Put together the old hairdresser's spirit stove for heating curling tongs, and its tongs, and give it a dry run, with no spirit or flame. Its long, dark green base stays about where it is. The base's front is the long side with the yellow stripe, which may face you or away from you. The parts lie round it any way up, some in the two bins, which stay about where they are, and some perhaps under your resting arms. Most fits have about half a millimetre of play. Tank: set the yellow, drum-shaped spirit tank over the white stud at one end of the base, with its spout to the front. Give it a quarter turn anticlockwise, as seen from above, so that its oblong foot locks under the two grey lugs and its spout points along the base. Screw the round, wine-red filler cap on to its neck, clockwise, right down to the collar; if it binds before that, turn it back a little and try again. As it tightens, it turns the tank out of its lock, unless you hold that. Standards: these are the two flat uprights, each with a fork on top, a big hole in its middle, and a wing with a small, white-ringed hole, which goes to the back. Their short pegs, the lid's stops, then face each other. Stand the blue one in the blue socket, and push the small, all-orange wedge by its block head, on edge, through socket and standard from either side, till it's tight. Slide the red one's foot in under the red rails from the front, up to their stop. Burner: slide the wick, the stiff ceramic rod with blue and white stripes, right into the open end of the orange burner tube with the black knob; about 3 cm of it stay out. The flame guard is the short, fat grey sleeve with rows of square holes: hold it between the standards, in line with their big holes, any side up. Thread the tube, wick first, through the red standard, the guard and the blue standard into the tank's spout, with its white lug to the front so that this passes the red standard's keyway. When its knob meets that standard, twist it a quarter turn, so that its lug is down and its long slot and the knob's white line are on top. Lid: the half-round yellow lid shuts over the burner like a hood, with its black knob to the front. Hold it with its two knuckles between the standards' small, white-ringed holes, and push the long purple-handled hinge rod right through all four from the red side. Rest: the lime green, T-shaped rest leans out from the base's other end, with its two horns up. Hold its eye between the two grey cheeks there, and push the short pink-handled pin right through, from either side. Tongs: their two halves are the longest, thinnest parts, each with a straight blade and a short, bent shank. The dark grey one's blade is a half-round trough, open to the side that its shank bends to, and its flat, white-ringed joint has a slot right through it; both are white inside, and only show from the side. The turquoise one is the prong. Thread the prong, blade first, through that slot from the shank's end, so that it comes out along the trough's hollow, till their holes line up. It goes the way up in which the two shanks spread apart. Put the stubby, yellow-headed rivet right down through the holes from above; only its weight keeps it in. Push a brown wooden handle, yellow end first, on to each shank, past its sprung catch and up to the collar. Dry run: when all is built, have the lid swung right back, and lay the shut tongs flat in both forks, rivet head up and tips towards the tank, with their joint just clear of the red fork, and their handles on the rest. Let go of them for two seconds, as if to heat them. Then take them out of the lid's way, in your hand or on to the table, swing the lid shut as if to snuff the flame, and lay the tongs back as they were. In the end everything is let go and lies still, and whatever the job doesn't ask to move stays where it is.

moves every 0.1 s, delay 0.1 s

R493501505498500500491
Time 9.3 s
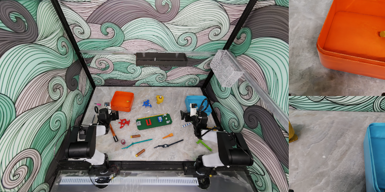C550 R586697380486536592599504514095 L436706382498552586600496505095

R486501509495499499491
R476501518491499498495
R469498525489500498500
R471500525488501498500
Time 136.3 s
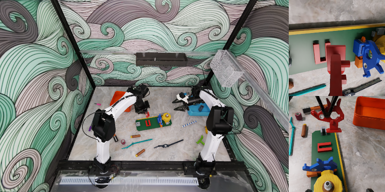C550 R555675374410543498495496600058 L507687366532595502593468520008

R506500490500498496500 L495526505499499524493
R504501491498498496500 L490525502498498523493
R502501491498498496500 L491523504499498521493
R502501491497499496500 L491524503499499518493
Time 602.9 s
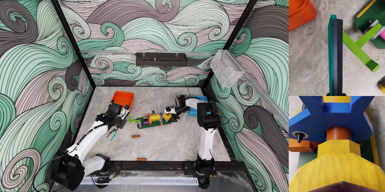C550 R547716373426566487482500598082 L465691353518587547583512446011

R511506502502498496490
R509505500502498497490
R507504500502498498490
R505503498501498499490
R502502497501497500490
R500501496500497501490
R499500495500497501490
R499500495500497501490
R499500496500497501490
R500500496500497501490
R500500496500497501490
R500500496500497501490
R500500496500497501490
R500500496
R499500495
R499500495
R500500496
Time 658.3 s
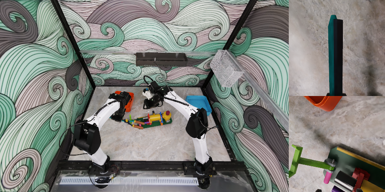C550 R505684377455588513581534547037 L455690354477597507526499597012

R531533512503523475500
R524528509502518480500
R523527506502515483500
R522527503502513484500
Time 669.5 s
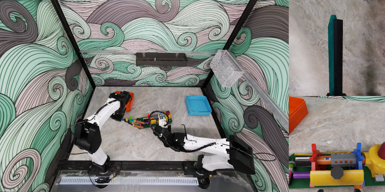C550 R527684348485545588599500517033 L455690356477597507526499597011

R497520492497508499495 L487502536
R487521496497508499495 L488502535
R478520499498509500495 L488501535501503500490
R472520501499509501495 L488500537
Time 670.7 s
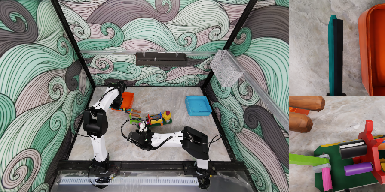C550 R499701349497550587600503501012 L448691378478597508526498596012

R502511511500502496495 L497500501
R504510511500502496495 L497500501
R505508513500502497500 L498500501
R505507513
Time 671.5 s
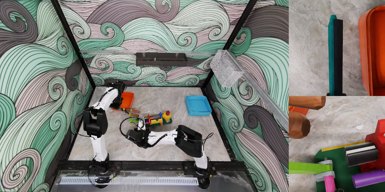C550 R498705354500549587600502499000 L448691378478597508527499596012

R504508507499499497500
R505508505499499497500
R506509503499500496500
R506509502498500496500
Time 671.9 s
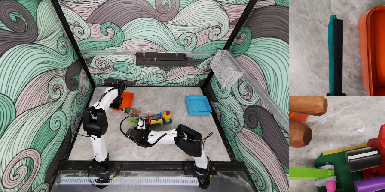C550 R497704355499548588600503499000 L448691378478597508527499596012

R507510501498500496500
R506509501498500496500
R506508501498500496500
R505507500498499497500
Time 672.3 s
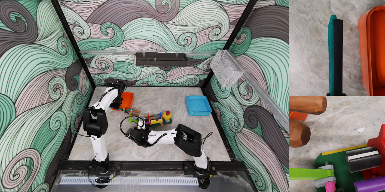C550 R497705356500548587600502499000 L448691378478597508527499596012

R504505499499499497500
R503504498
R502503498
R501502499
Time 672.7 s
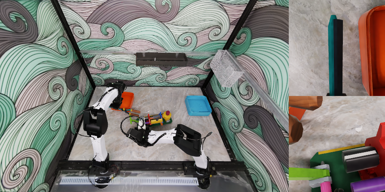C550 R499706356501549587600500499000 L448691378478597508527499596012

hold
hold
R499499500
R499498500
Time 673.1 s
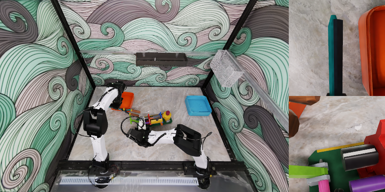C550 R499707356501549587600499500000 L448691378478597508527499596012

R499498500
R499498500
R499498500
R499498500
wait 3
R502499499
R505499498
R505499498
R504496499
R501492500
R503491501
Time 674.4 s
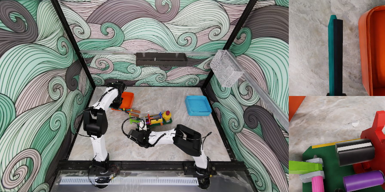C550 R501709355502550587600497500000 L448691378478597508527499596011

R505490502
R505489503
R505488504
R505488504
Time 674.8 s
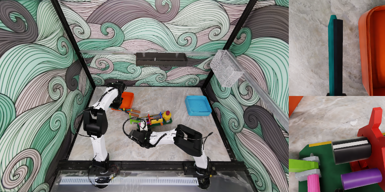C550 R502710355501550586600497500000 L448691378478597508527499596011

R505489504
R502489505
R499489507
R499489507
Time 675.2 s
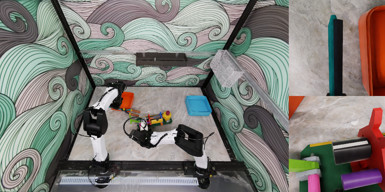C550 R502709355500551586600499501000 L448691378478597508527499596011

R499489506
R500489506
R500489506
R500489506
R500489506
R500490505
R501493503
R501495501
R501495500
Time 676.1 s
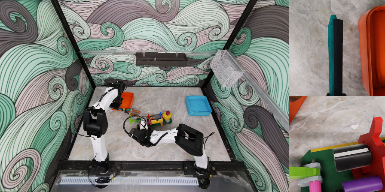C550 R502708356500550586600499500000 L448691378478597508527499596011

R501495500
R501496500
R501498500
hold
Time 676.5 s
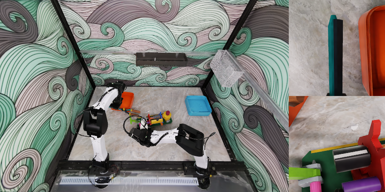C550 R502707356500550587600500500000 L448691378478597508527499596011

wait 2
R498499498 L503499500500503500490
R496498495500500501500 L507498499500506500490
R495493486 L513496498500512500490
R494489476 L519494498501518500490
R504485470 L524493497501524500490
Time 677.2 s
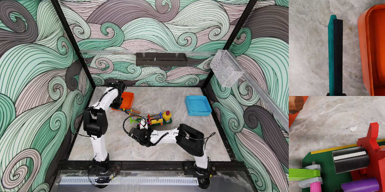C550 R502706355501550587600499499000 L448691378478597508531499595011

R514484468 L528492495501527500490
R530488477 L526490494502527500490
R544498485 L524488495502525499490
R545506490 L521488496502522498490
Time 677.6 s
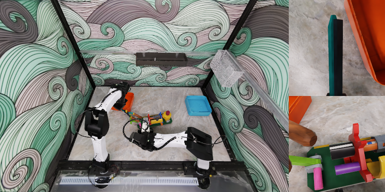C550 R506698347499548587600501500000 L455691378479597512552501585011

R543507493 L520489496502521498490
R541505497 L521490495502521498490
R540503498 L523490494502521497490
R539502499 L524490494502522497490
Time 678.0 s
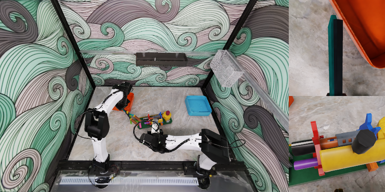C550 R522697345502548588600499498000 L459690378481597515567502574012

R537503499498497500500 L524491494502522497490
R535505499497497500500 L523491495502521497490
R534506499496496500500 L524491495502521497490
R534507499495495500500 L524491495502521497490
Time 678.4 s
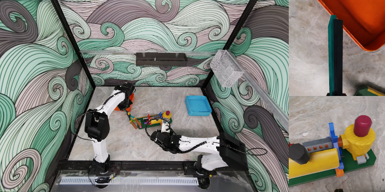C550 R538694346504546589600500495000 L464689377484597518580502561012

R533507499495494500500 L524490494502521496490
R532506501495494500500 L524490494502522496490
R530506502495493499500 L524490494502522496490
R529506503495492499500 L524491494502522497490
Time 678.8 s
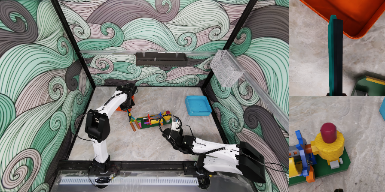C550 R553691348506546588600501493000 L469689376488597520589502545011

R526504507495491499500 L526491494502523497490
R523502511495490499500 L528491494503525496490
R510504509495489499500 L524491495503521496490
R498507508495488500500 L525490495503523496490
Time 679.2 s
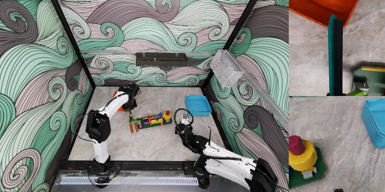C550 R568688351510546588599500489000 L475689375492598521596502527011

R489508508496488500500 L528490494503525496490
R486508506496489501500 L531489494503528496490
R485507505498491502500 L534489494503530495490
R483507503498491503500 L534489495503531495490
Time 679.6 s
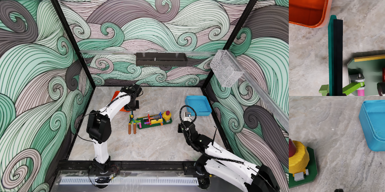C550 R571688352508549587600497493000 L481689374497598521600502505011

R484506503499492504500 L534488496503531495490
R485506503499493504500 L535488497503531495490
R486506503499494504500 L537489498503531495490
R488506502499495504500 L537493497502531496490
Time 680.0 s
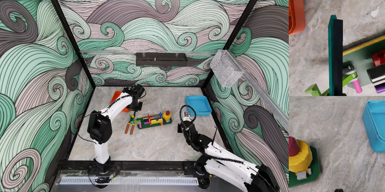C550 R569688353505549587600497496000 L487687372504598521598501478011

R491505501499496503500 L536497496501532496490
R495502500499498502500 L536499494500532497490
R497501500 L535499494500532497490
L536498493500532496490
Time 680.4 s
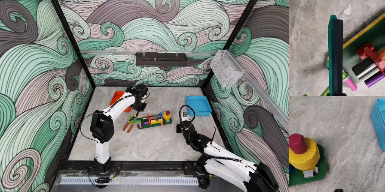C550 R567690353500550587600500500000 L495686372510598520588500452011

L535498492500532496490
L534498491500531497490
L534498491500531497490
L534499491500531497490
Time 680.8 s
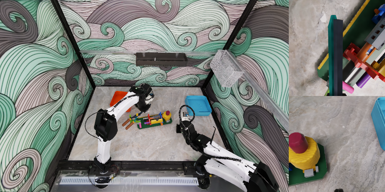C550 R567690353500551586600500500000 L503687371516598516571500430011

L534499490499532496490
L534500490499532496490
L533500489499531496490
L526500489499524497490
